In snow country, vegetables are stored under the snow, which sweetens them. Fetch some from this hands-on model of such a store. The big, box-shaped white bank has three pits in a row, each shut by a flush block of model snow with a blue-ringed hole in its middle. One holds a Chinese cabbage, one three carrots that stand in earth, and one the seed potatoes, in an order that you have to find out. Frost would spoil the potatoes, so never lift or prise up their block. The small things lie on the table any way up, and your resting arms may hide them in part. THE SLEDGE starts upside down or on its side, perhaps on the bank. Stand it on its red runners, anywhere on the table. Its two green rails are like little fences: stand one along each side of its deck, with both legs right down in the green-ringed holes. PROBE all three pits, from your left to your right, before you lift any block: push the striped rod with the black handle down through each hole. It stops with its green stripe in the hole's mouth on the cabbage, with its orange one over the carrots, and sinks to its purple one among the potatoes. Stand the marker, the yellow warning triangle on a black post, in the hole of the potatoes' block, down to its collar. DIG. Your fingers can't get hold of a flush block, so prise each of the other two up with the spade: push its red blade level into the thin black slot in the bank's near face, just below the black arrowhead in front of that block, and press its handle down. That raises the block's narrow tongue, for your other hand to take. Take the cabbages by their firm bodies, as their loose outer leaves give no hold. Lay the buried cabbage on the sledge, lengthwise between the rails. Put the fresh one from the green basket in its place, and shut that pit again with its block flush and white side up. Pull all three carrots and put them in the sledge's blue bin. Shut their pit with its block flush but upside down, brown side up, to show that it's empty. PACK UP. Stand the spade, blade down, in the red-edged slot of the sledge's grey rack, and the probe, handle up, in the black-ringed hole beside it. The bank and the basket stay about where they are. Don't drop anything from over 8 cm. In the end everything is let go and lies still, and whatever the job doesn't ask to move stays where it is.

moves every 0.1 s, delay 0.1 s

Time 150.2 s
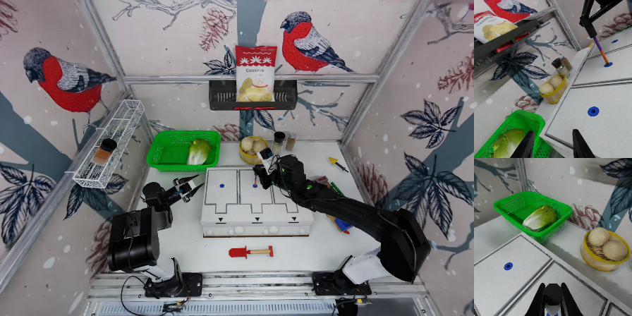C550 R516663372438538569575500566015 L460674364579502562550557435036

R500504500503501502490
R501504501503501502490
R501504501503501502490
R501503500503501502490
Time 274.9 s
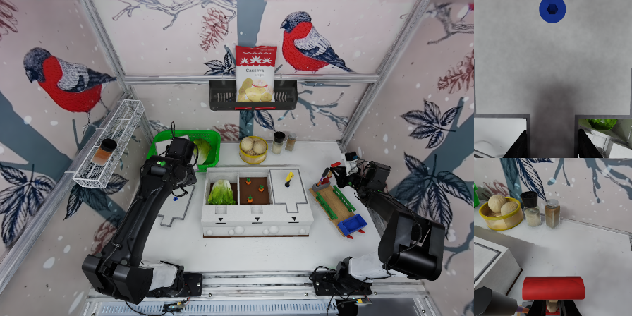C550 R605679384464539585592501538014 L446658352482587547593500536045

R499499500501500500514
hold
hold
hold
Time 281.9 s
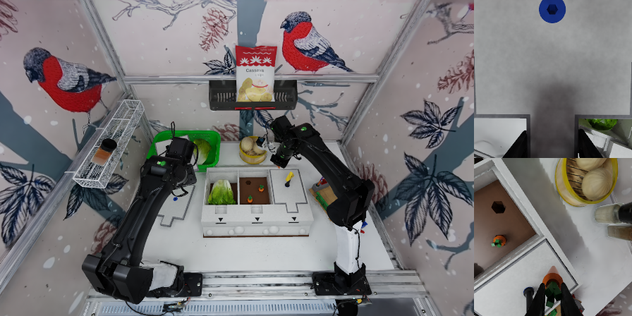C550 R545668385495593536549470582015 L446658352482587547593500536046

R582492460496476469490
R578496454494477469490
R573501449493477470490
R571502448493478470490
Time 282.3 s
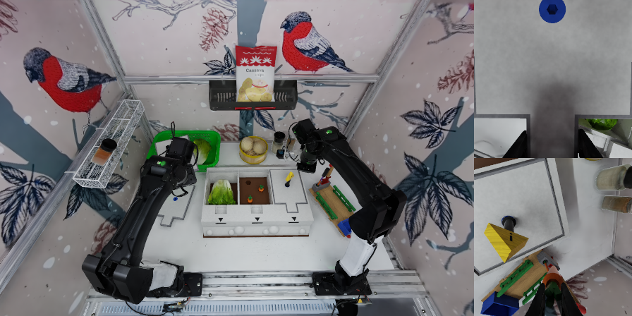C550 R570666374514593533522465591015 L446658352482587547593500536046

R569506447493479471490
R567508448493479471490
R565512450493480470490
R563515450493480470490
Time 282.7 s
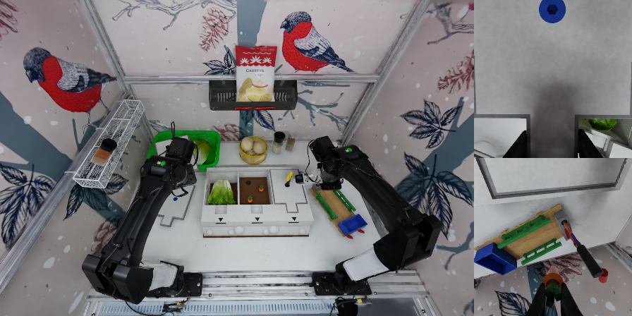C550 R590670356533590529495471596015 L446658352482587547593500536046

R559520452493481470490
R557524454493483471490
R547529462494487475490
R538532469496490480490
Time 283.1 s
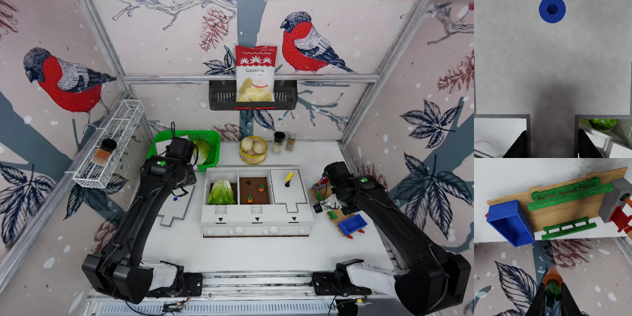C550 R608679339551581529474482595015 L446658352482587547593500536046

R524534484498494487490
R514535493501496492490
R507533500501498495490
R505533500501499496490
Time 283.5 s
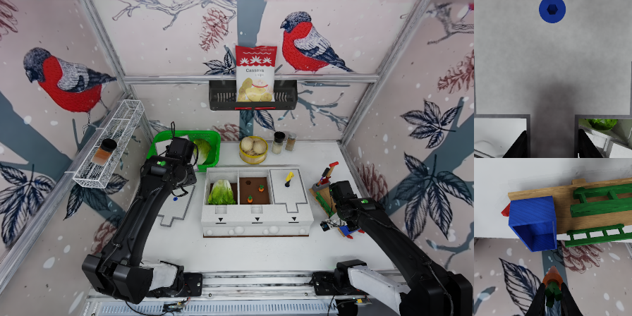C550 R615691332558577528468489594015 L446658352482587547593500536046

R504526499500499497490
R505522497499500497490
R505516495499500497490
R505515493498500496490
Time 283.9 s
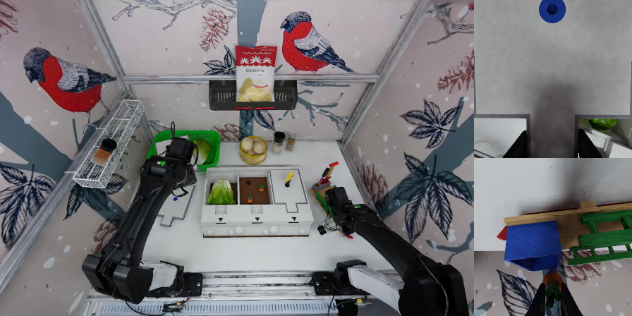C550 R615699332558576529467489594015 L446658352482587547593500536046

R505511492497499496490
R505507493497500496490
R505503494498500497490
R505502493498500497490
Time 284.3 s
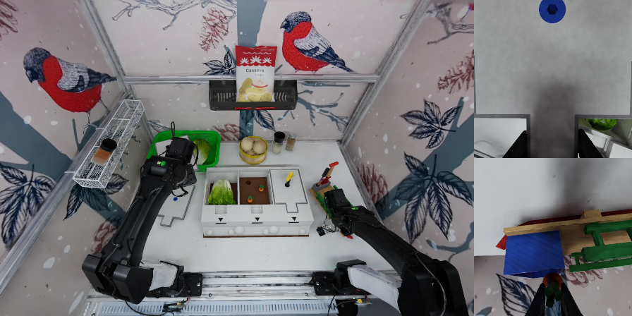C550 R615702332558576529467490594015 L446658352482587547593500536046

R505502493498500497490
R505502492498500497490
R505502493498500497490
R503500495
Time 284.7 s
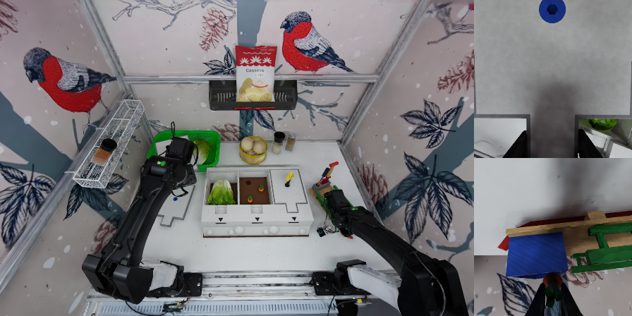C550 R615703331559576528467491594015 L446658352482587547593500536046

R502499498
hold
hold
hold
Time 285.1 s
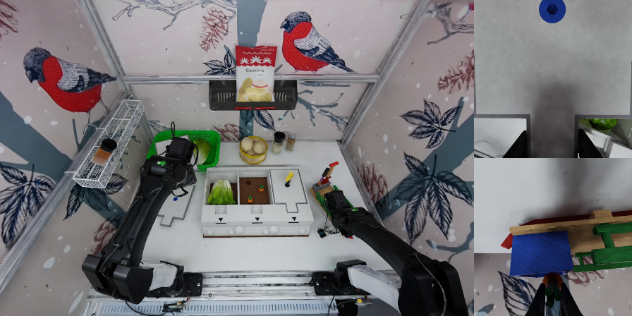C550 R616703331560575528467492594015 L446658352482587547593500536046

hold
R500501499500500500514
R500501500500500500512
R500501500500500500510
hold
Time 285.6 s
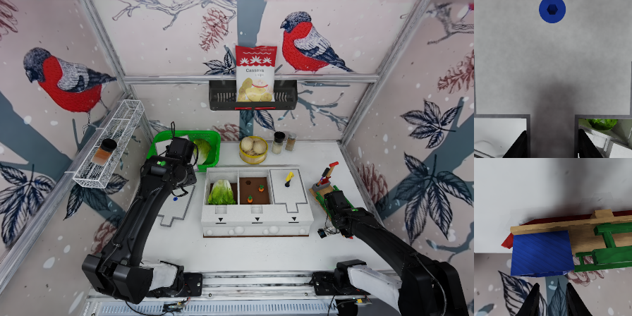C550 R616703331560575528467492594027 L446658352482587547593500536046

hold
hold
R500494494496500500500
R500487488494500500500
R495472488493501504500
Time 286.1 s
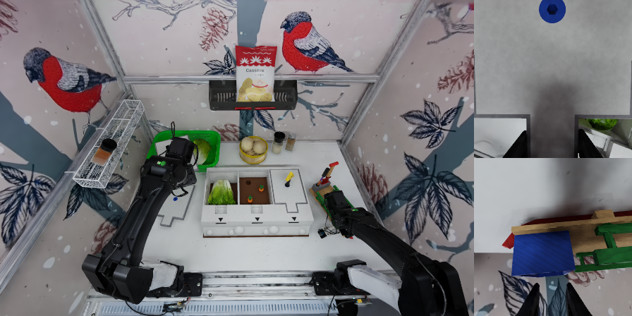C550 R616702330560575527467493594027 L446658352482587547593500536046

R490459490495502507500
R469453499494503515500
R450457502492504522500
R433468509490505527500
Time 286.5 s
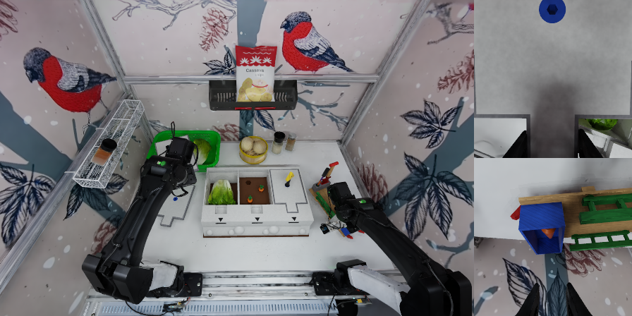C550 R612689331556579526467493594027 L446658352482587547593500536046

R427479510489507528500
R423487509487507528500
R421490509487507527500
R419492510487508527505
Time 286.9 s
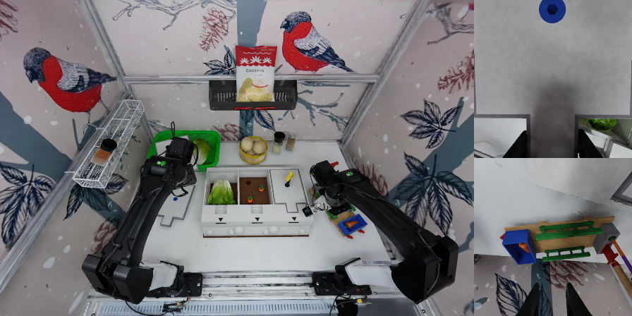C550 R590680340535592520469492595027 L446658352482587547593500536046

R418492510487508526505
R418493510487508525505
R417493509487507525500
R417495508487507524500
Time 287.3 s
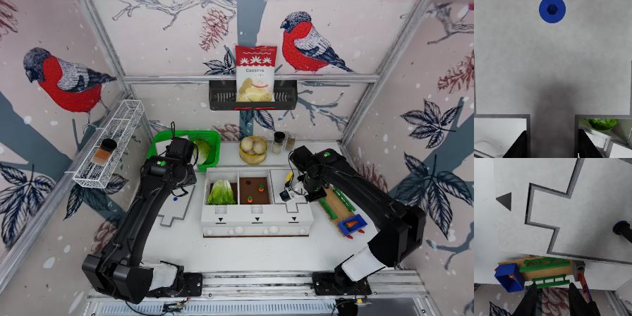C550 R566677348514598511473493596032 L446658352482587547593500536046

R416496509487507524500
R415499510488506524500
R414501511488506524500
R418508510490505522500
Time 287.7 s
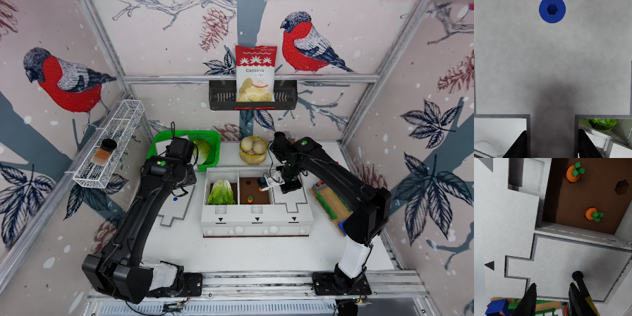C550 R541677355494600505478494597033 L446658352482587547593500536046

R422513511491504521500
R437521507493503517500
R449525507496503514500
R462529503498502510500
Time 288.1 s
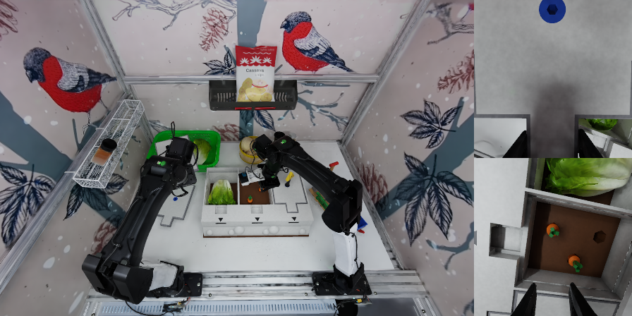C550 R522682359480598499480496598033 L446658352482587547593500536046

R470533500498502508500
R474538497497501506500
R476538496497501505500
R478533496497501505500
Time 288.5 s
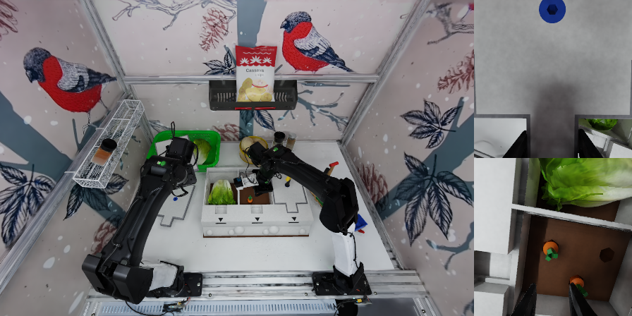C550 R518692359478597499481497598033 L446658352482587547593500536046

R480528495496500505500
R483521495496500504500
R486518494495500504500
R487513493495500503500
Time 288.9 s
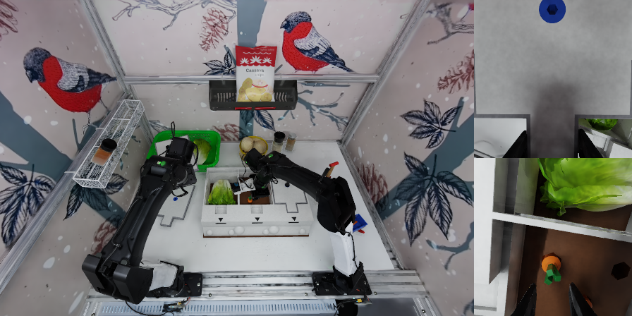C550 R515699359478597499481497598033 L446658352482587547593500536046

R488510492495500503500
R488507493496500503500
R488506493496501504500
R489505493496501504500
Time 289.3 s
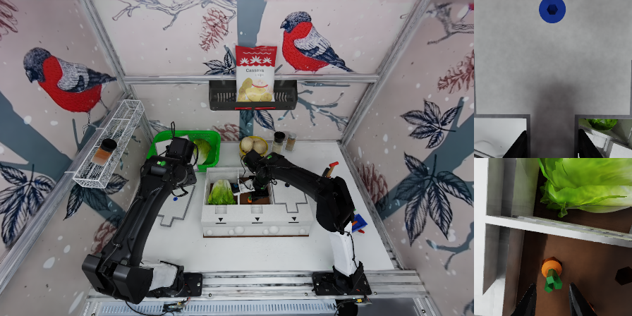C550 R515701359478597498481497598033 L446658352482587547593500536046

R490505493496501503500
R491504494496500503500
R494503496497500502500
R496501499
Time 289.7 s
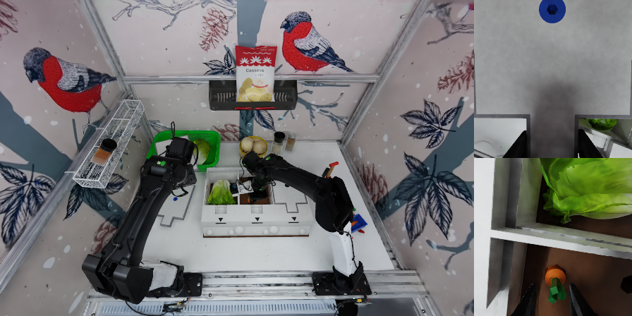C550 R513703357476597495481500598033 L446658352482587547593500536046

R498499500
R499498501
R500498502
R500498502
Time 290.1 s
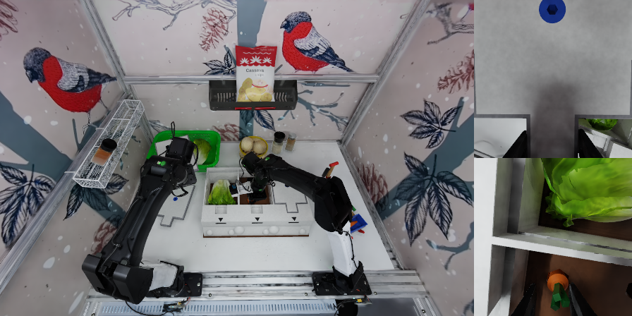C550 R512703357475597494482501598033 L446658352482587547593500536046

R500498502
R500498502
R500498502
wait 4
R501500500500500500467
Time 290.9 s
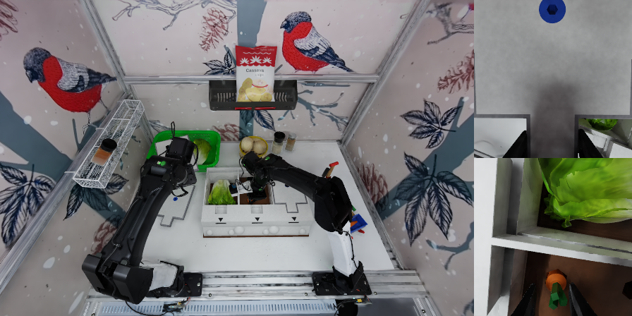C550 R512702357474597495482501598033 L446658352482587547593500536046

R501500500500500500467
R501500500500500500486
R501500500500500500485
R501500500500500500486
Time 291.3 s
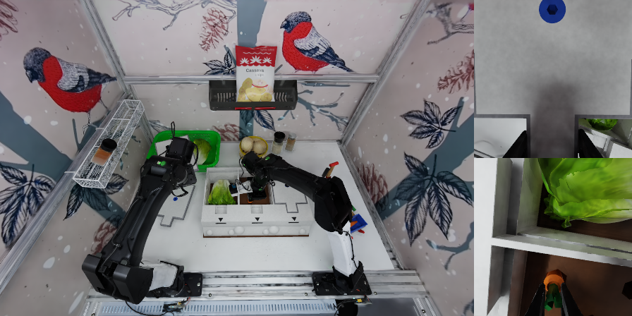C550 R512702357474597495482501598015 L446658352482587547593500536046

R503495497499500499490
R506489495498500498490
R507477494497500497490
R508468493497500496490
R515459494499500494490
R523457492500499492490
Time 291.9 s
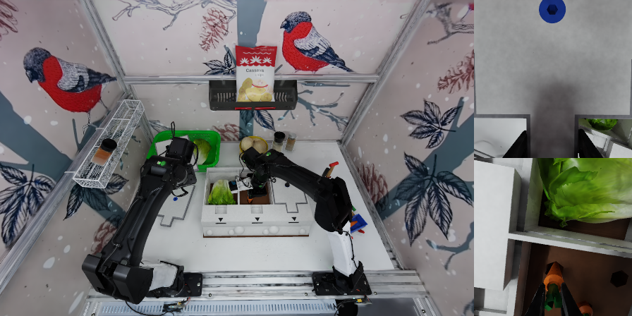C550 R512695357474597495482500598016 L446658352482587547593500536046

R542453488503498487490
R557448486507497483490
R572447483511497480490
R580445483514496479490
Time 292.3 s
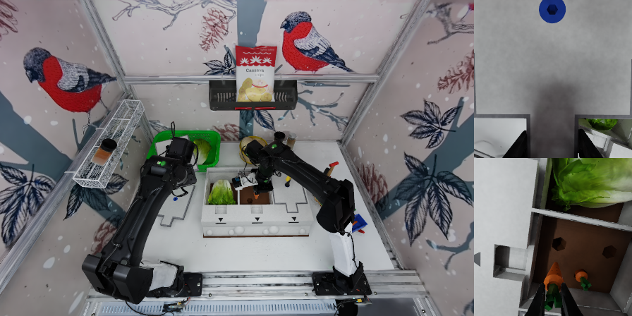C550 R522681355486599499479498598016 L446658352482587547593500536046

R587458482514496477490
R591475480512496475490
R592491480510496472490
R591496482510496472490
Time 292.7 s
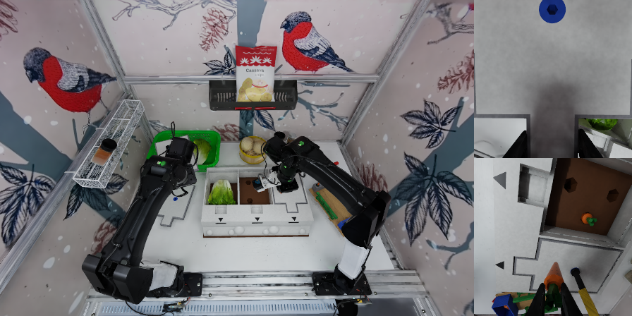C550 R543671350502599511477490597015 L446658352482587547593500536046

R589498483511496472490
R588499484512496472490
R586500486513496472490
R585502488513495472490
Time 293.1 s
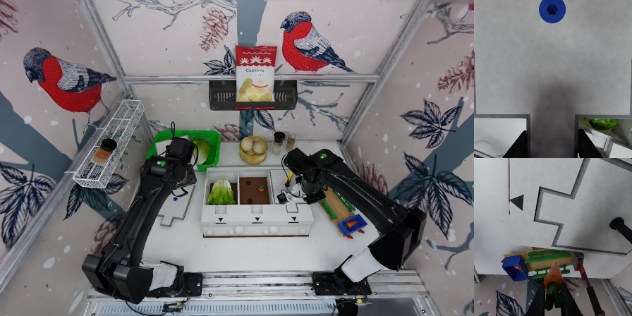C550 R570673343527595517472490596016 L446658352482587547593500536046

R583504489513495471490
R582505489513495469490
R577509489513496469490
R574513488513498469490
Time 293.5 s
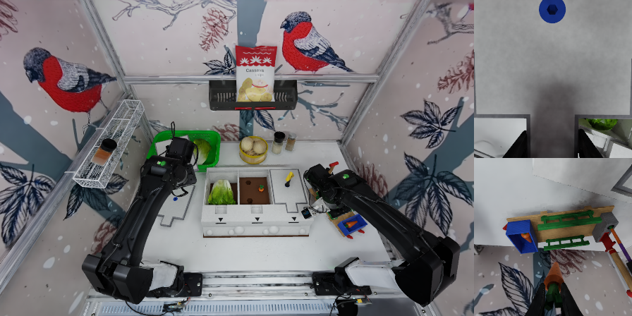C550 R595677336549583526468489594016 L446658352482587547593500536046

R560520490511499474490
R547525493510500479490
R528528500508500486490
R514529503507500491490
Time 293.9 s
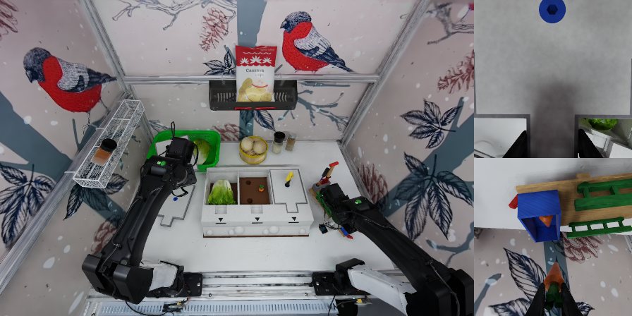C550 R614690329566569529467491594016 L446658352482587547593500536046

R507527505506500494490
R505527504505500495490
R505521502503500495490
R506515501502501495490
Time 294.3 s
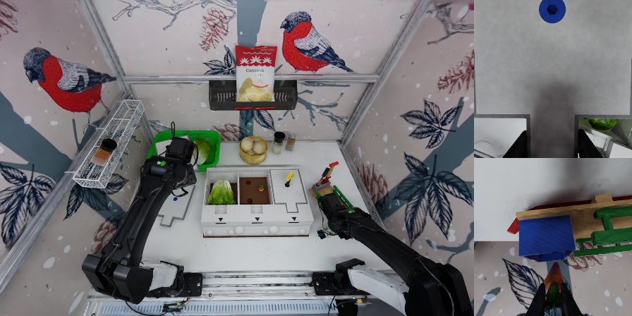C550 R615700329567568530467491594016 L446658352482587547593500536046

R506510500502501495490
R507509497501501495490
R507505496501501495490
R507500497501501495490
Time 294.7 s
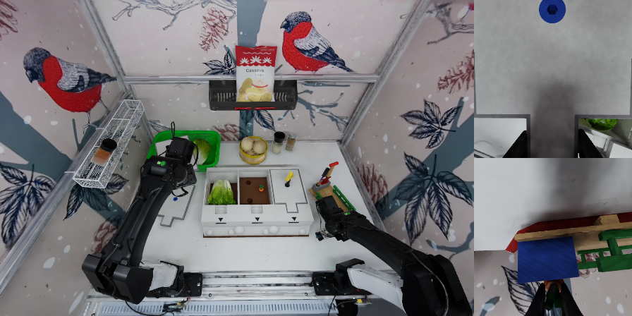C550 R615704329567568530467491594016 L446658352482587547593500536046

R507498498501500495490
R507497497500501495490
R507497496500501495490
R507497496500500495490
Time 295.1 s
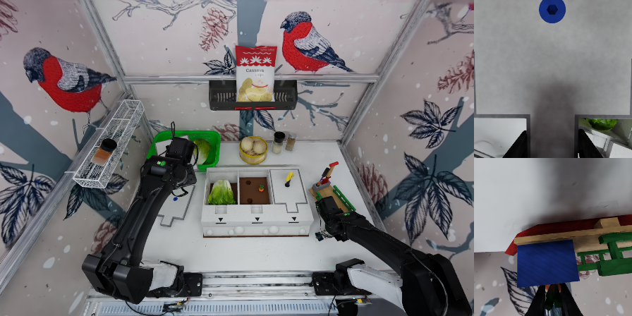C550 R615704329567567531466490594015 L446658352482587547593500536046

R506498496500500495490
R504498497500500496490
R502497500
R501498500
